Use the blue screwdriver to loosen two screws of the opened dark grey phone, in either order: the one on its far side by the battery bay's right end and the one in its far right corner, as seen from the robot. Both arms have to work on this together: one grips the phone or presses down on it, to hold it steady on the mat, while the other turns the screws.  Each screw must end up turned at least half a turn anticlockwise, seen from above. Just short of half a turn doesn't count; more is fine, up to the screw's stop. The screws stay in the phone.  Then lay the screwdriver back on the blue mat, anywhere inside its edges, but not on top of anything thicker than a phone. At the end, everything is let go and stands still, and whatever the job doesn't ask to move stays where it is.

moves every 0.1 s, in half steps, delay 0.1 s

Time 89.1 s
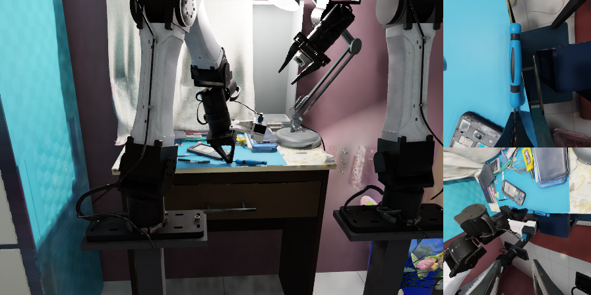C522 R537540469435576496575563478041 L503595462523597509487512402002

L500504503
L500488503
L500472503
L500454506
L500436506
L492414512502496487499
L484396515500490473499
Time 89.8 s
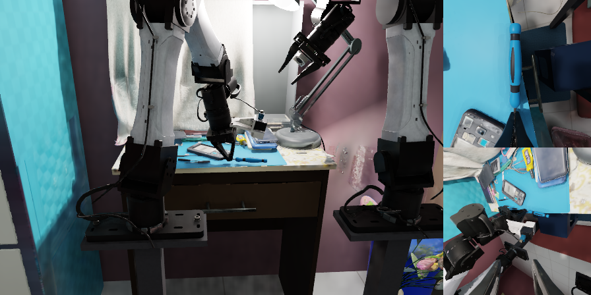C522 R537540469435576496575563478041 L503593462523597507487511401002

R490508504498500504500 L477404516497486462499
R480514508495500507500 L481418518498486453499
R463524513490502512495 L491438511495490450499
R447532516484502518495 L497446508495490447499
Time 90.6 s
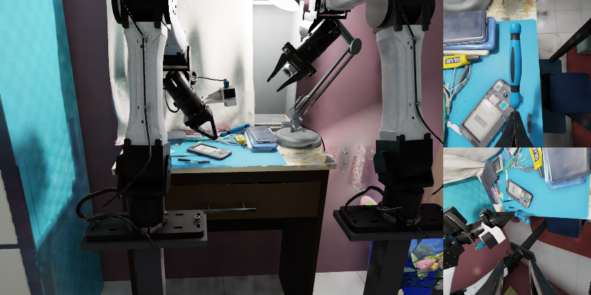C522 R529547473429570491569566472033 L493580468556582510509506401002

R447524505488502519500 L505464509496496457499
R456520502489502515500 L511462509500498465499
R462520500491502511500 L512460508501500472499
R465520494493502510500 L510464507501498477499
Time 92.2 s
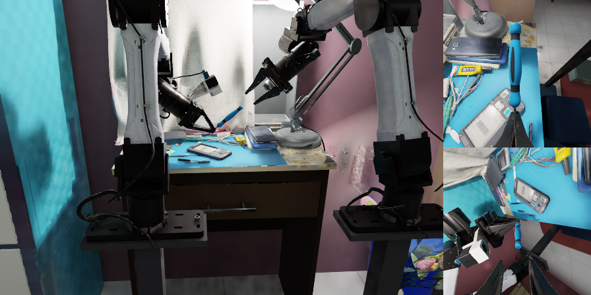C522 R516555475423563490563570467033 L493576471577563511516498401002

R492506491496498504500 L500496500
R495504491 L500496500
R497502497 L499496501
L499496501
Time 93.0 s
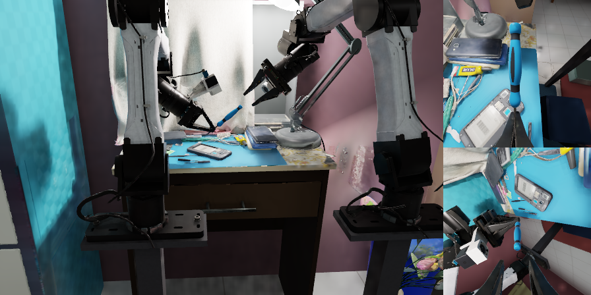C522 R515555474422562488562571466033 L493575470577563511516499401002

hold
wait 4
R486512499
R470524497
R454538494500500497495
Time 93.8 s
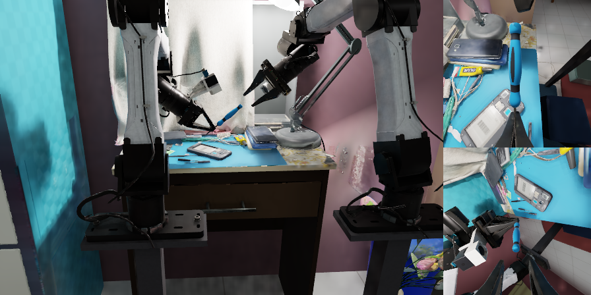C522 R514556474422561488561571466033 L493575470577563512516499401002

R445542496501500499495
R460530504
R468524513506504497500
R474520516507506499500
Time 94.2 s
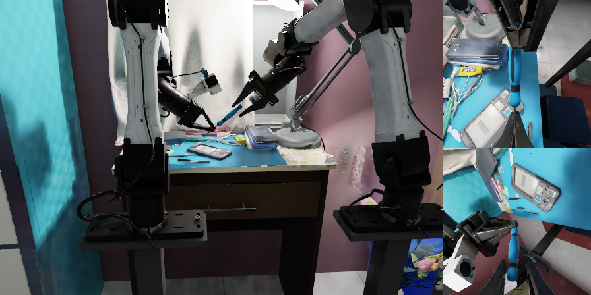C522 R507562470422561484562570465028 L493575470577563511516499401002

R474520513506506497500
R474522507506504497500
R483516511506504497500
R487514512506504497500
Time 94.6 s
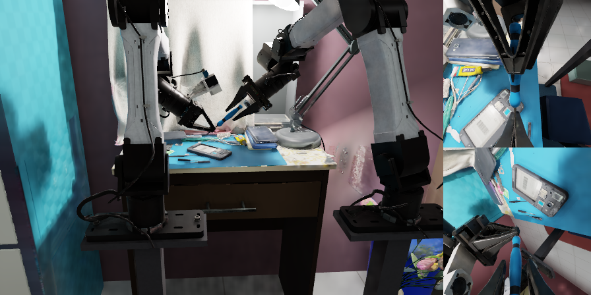C522 R503565470422561485562570465028 L493575470577563511516499401002

R487512512506504497500
R487514509506502497500
R484514506504502496500
R486514508504502496500
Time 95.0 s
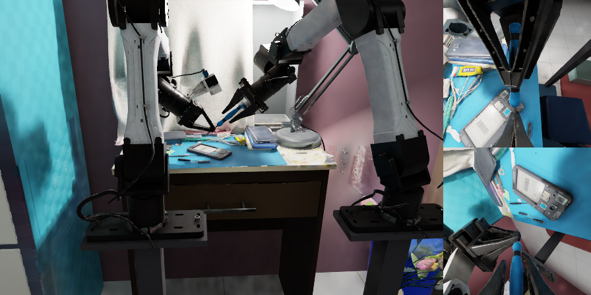C522 R501567471422561486561571464028 L493575470577563511516499401002

R491510508506502497500
R495506510506502497500
R501504510506502497500
R501502510506502497500
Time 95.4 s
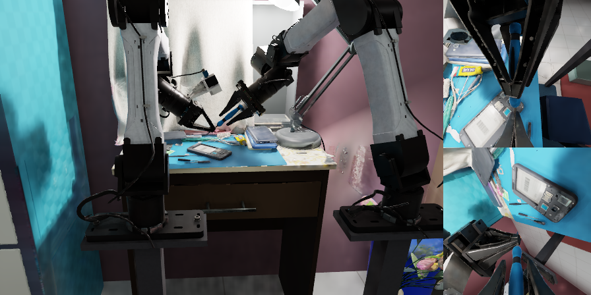C522 R499568470422561486561571465028 L493575470577563511516499401002

R501502510506502497500
R501504510504502496500
R501502507504502496500
R500500506
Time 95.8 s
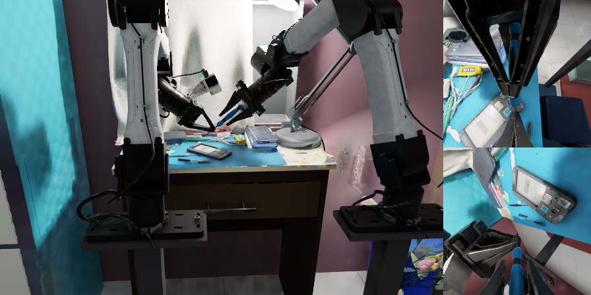C522 R499568471422561487562571465028 L493575470577563511516499401002

R498498504
R499498501
R499496501
R499496501
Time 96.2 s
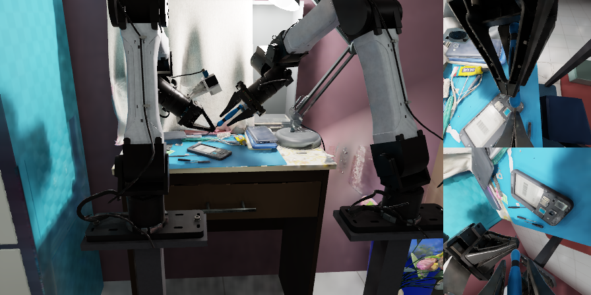C522 R499569471423563488562570465028 L493575470577563511516499401002

R499496501
R499496501
R499496501
R499496501
R499496501
R499496501
R499496501
R499496501
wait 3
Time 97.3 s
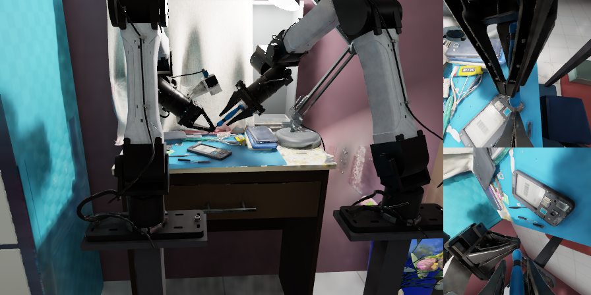C522 R499569472423562488562570466028 L493575470577563511516499401002

hold
R499500499500500500472
R500500500500500500472
R500498500500500500489
R500498500500500500490
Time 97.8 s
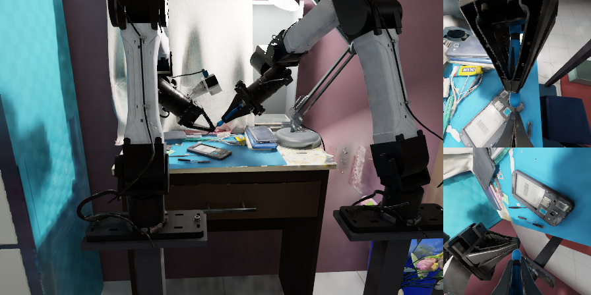C522 R499569472423563488562570466011 L493575470576563511516499401002

R500498500500500500490
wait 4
L500500500500500500517
L500500500500500500517
L500500500500500500512
hold
R502502496
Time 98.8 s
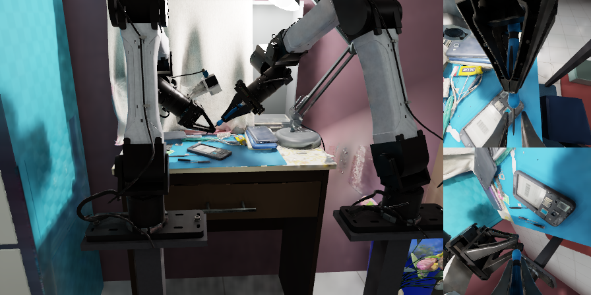C522 R499568472423563488562570466011 L493575470576563511516499401018

R502502496
hold
R500502497
R500502497
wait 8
R508498500499504499490 L483488499
R514494503497508494490 L469474496
R517492509495516488490 L462474503493492498500
R519490515495524483490 L461476511486484497500
R519488518492532477490 L472490514478474493500
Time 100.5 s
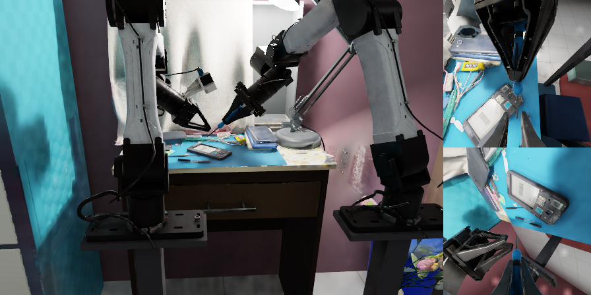C522 R500570471425565488564566461011 L489574470576564512518497402018

R518484519494536473490 L481502518469468490500
R515486519493538471490 L484512521465462489500
R515486522493540471490 L485518525464458487500
R516484526496540472490 L485522528462456486494
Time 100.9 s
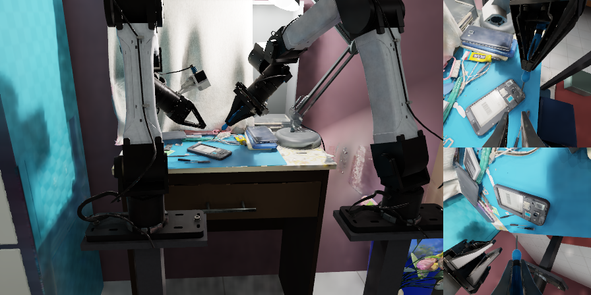C522 R502571472433574494565555447011 L486573472576564515531486406018

R517478530496542472490 L486524526461456484494
R516476529496542472490 L485526528461456484495
R517476528496542472490 L485524528463456483500
R519482526494542470490 L485524528463456483500
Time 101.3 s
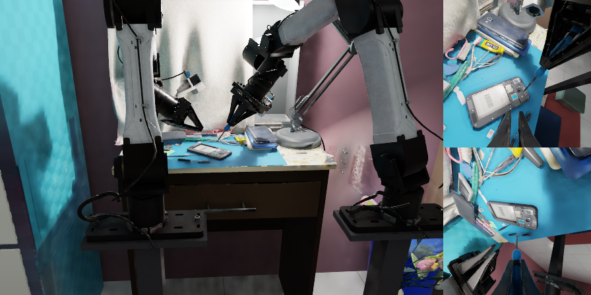C522 R504572474444583501561542433011 L484576475575563520548468418011

R522490524493542469490 L485524528463456483500
R522496524491542467490 L485524528463456483500
R523506522489542467490 L485524528463456483500
R525518518486542464490 L485524528464456484500
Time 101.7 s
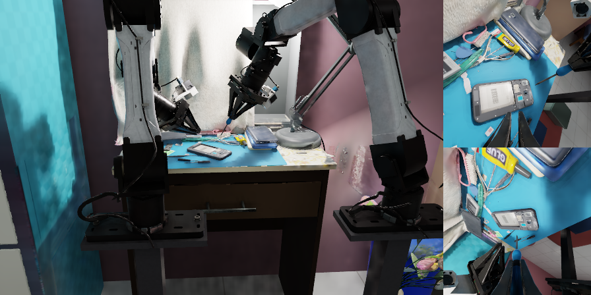C522 R504568477455589508552534422011 L482579478574563524561452437011

R528522515483542464490 L483526529464456484500
R529518514486542464490 L480528529464456487500
R529514514486542464490 L478530529464454487500
R529514511486540464490 L478530529462454488495
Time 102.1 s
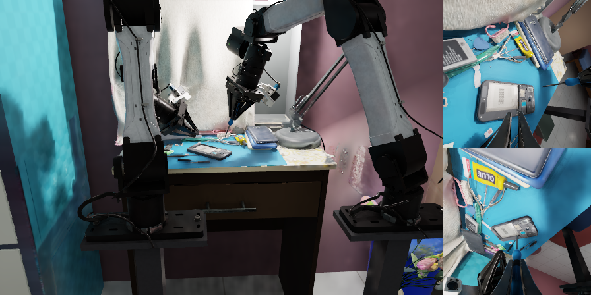C522 R505569479469595509541521411011 L480582481573563528568439459011

R529518508486540464490 L478532529462454488495
R528522501487534468490 L479538527468462492494
R526524495488528473490 L481540523476470495500
R523520495491522476490 L482538519483476496500
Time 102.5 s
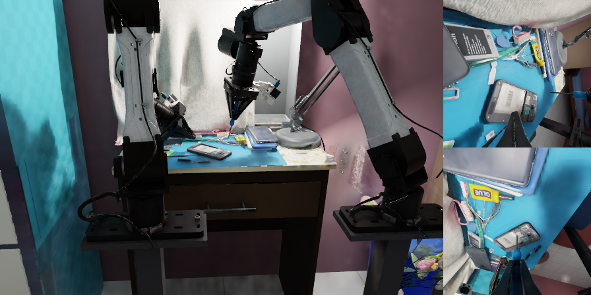C522 R506570481482598508528513405011 L479586484571564531570431483000

R517516498494516481490 L484532518487482498500
R514514498496512484490 L485530514493486498500
R513516496498508489490 L487530512496490501500
R509518498499504490490 L487530509499494501500
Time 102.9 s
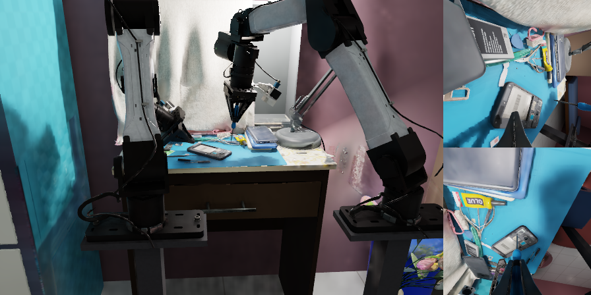C522 R507572480487599506522509403011 L478589485569565532570429493000

R507520496499504490490 L488530508
R509520498499502490490 L490526507
R510518499499502490490 L490522507
R511516503499502490490 L490516507
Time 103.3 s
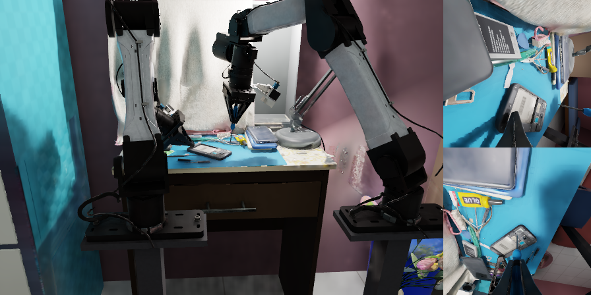C522 R506572479488599505522508403011 L478591486569565532570429493000

R513516505499502490490 L490514507
R513516505500502492490 L490514504
R513516505500502492490 L490514504
R511512503500502492490 L490514504
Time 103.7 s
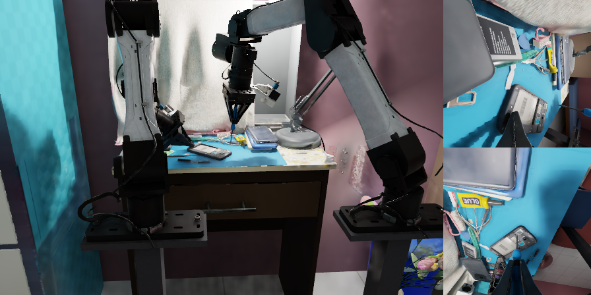C522 R506573479489599506522508403011 L478592486569565533570429493000

R508510500500502494490 L494508503
R506506500 L494508503
L494508503
L494508503
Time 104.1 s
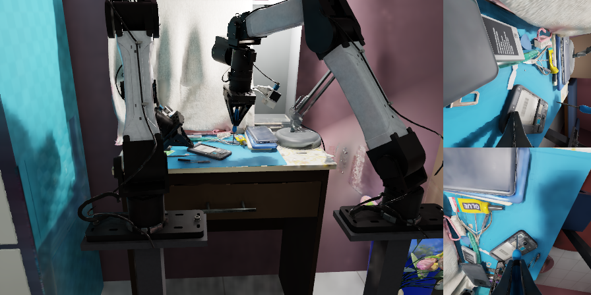C522 R507574480491599506521508403011 L477592486569564533569428494000

L494508503
L496508501
L496506501
R499502496 L496508501
R497504494497498500490 L496506501
R496504493 L496506501
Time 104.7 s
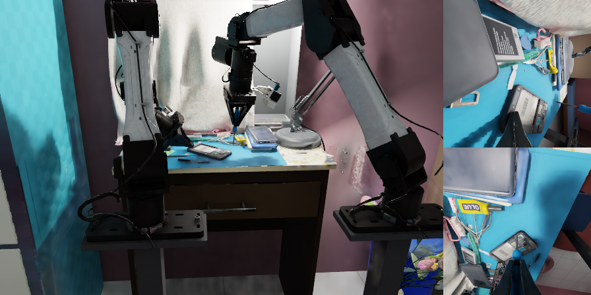C522 R508574480492599506521507402011 L477592486570564533569428494000

R493504493 L496508501
R492506491497496500490 L496508501
R492508491 L496506501
R492508491 L496506501
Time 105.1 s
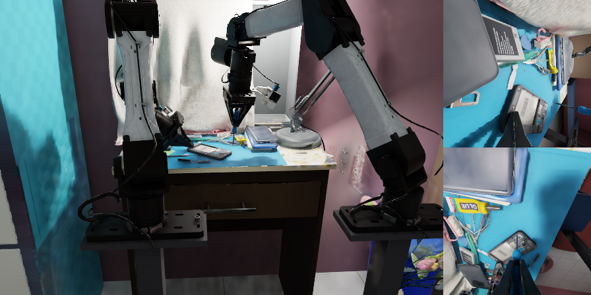C522 R507575479492600506521507403011 L477592486570564533569428494000

R492510491496498498490 L496506501
R492510491 L496506501
R492510491496496498490 L496508501
R492506494 L496506501
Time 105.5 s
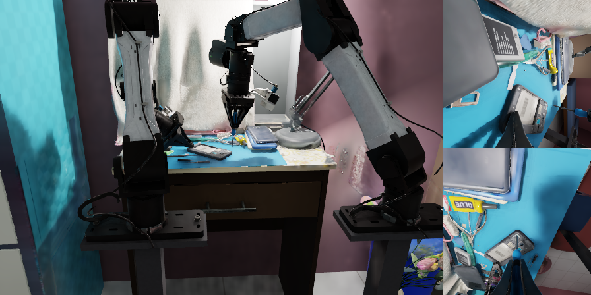C522 R506576478493600504522505403011 L477592486570564533569428494000

R492502494 L496506501
R493502495 L496506501
R494502497 L496508501
R496502498 L496508501
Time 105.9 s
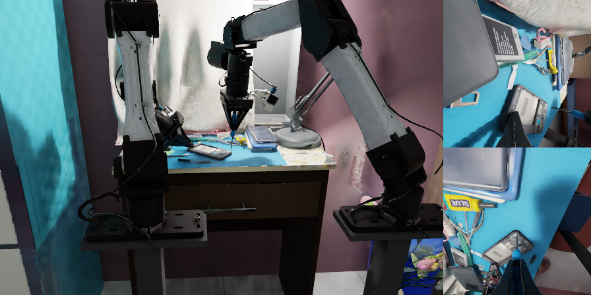C522 R506577477494600503523505403011 L477592486570564533569428494000

R496502498 L496506501
R496502498 L496508501
R496502498 L496506501
R494502500 L496506501
R494500500 L496506501
R496500501 L496508501
L496506501
L496506501
L496508501
L496508501
L496506501
R497496503 L496506501
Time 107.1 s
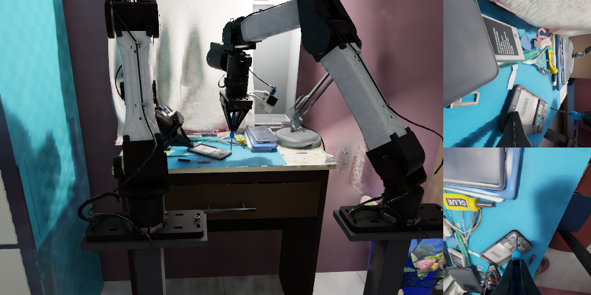C522 R505577476493600503523504403011 L477592486570564533569428494000

R498496504 L496506501
R500496503 L496506501
R499496501 L496508501
R499496501 L496506501
L496506501
L496506501
L496508501
R500500503 L496508501
L496506501
R501502501 L496506501
R503504503499500499490 L496508501
R504506502 L496506501
R503508500 L496506501
R506510497 L496506501
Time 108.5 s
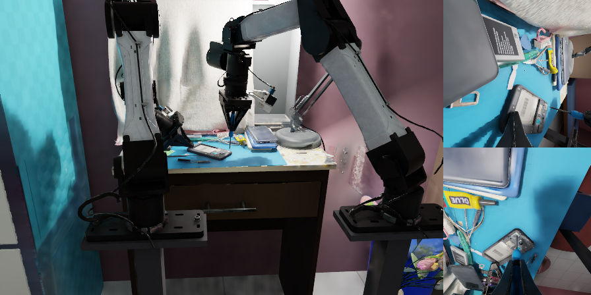C522 R505577477493600504523505403011 L477592486570564533569428494000

R507512496 L496508501
R507512496 L496506501
R507514496496500496490 L496506501
R507516496496500496490 L496506501
R507516496496500496490 L496506501
R507514496 L496506501
R507510496 L496506501
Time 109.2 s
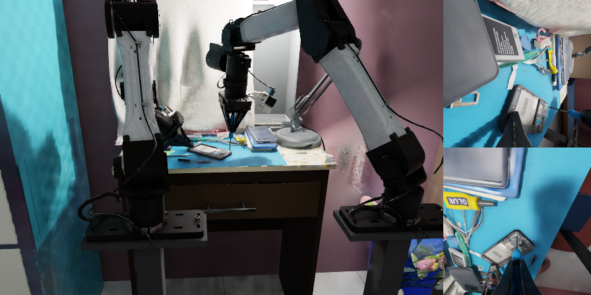C522 R505578477493600503523505403011 L477592486570564533569427494000

R507510496 L496506501
R507510496 L496506501
R507510496 L496506501
R507510496 L496506501
R507510496 L496506501
R507508496 L496506501
R507508496 L496506501
R507508496 L496506501
R506508495 L496506501
R506508495 L496506501
R504496496499500499490 L496506501
R504484499501500501490 L496506501
R501476499504500502490 L496506501
R501470499 L496506501
R504470502506502503490 L496506501
R510470505506502503490 L496506501
R514472506504504502490 L496506501
R515472508504504502490 L496506501
R515472508 L496506501
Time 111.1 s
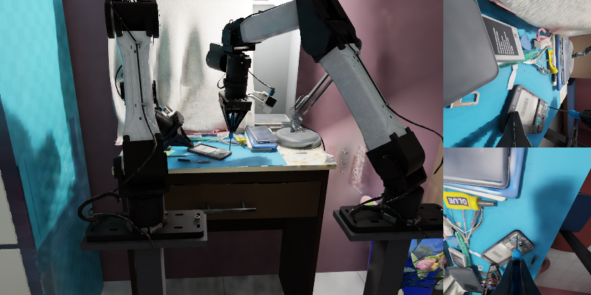C522 R505578477493600503524505403011 L477592486570563533569427494000

R514472506 L496506501
R514472506 L496506501
R514472506 L496506501
R514474506 L496506501
R508474506 L496506501
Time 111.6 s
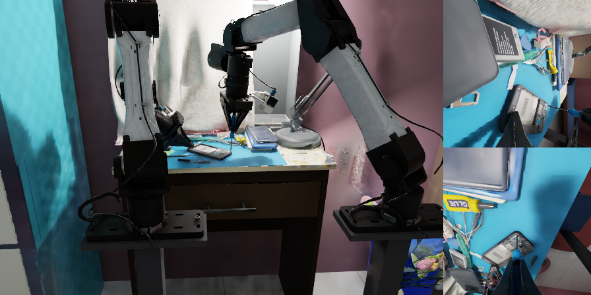C522 R506578478493600503523504403011 L477592486570563533569427494000

R497476503 L496506501
R490480501 L496506501
R490488501 L496506501
R491494502 L496506501
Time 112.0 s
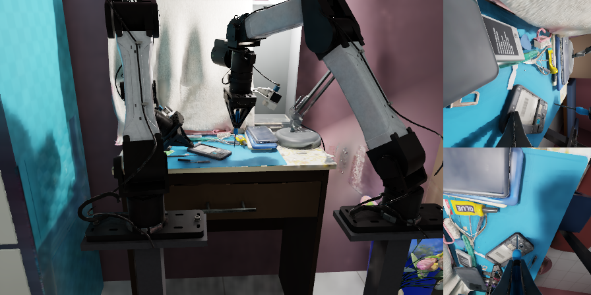C522 R508575478493600504521506402011 L477592486570563533569427494000

R491496502 L496506501
R493496504 L496506501
R493496504 L496506501
R494496503 L496506501
R496498501 L496506501
R496500501 L496506501
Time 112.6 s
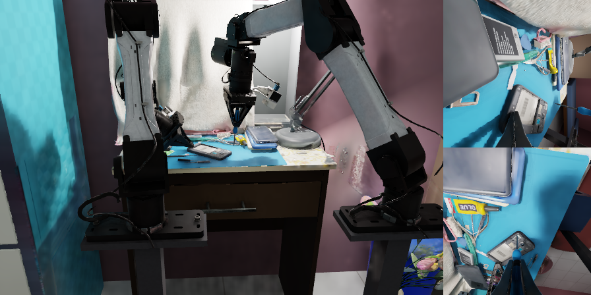C522 R508575478493600505521506403011 L477592486570563533569427494000

R496500501 L496506501
R496500498 L496506501
R496502498 L496506501
L496506501
L496506501
L496506501
L496506501
L496506501
R499504499 L496506501
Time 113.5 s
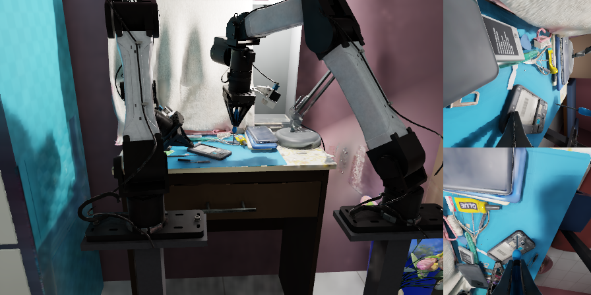C522 R507574479493600505522507403011 L477592486570563533569427494000

R497506497 L496506501
R495510494497498500490 L496506501
R493512493 L496506501
R495514491 L496506501
R495516491496498498490 L496506501
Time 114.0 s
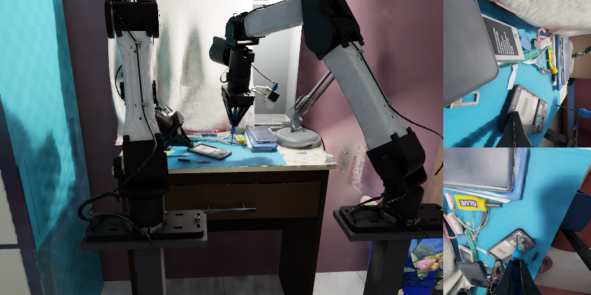C522 R506574478492600506522507403011 L477592486570563533569427494000

R496518493 L496506501
R499520493494498497490 L496506501
R500522494494500497490 L496506501
R502524496493500495490 L496506501
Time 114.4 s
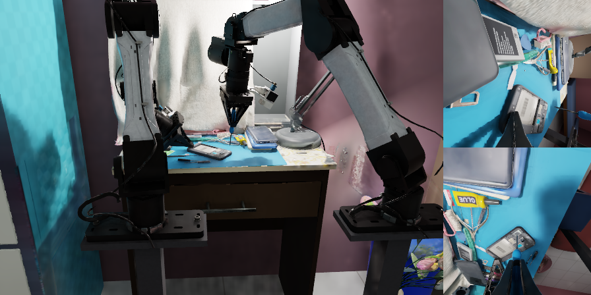C522 R505574478492599506523508403011 L477592486570563533569427494000

R502524496493500495490 L496506501
R502524496493500495490 L496506501
R503526494493500495490 L496506501
R505528493492500494490 L496506501
R505528493493500495490 L496506501
R503522494493500495490 L496506501
